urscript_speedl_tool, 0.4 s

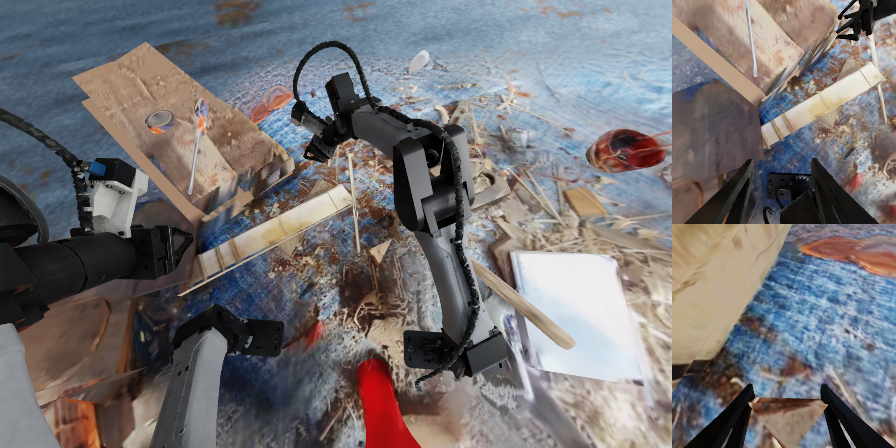R -87 540 461, -65 72 23, 35 1 94, 68. L -278 339 113, 0 86 51, 100 1 -2, 59. Camera 554, -3 93 37, 100 3 0

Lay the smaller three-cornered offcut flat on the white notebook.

speedl(in_tool([0.000, 0.001, 0.000, 0.00, 0.00, 0.00]), a=5) # right
rq_move(180) # right
speedl(in_tool([0.000, 0.000, 0.000, 0.00, 0.00, 0.00]), a=5) # left
rq_move(91) # left
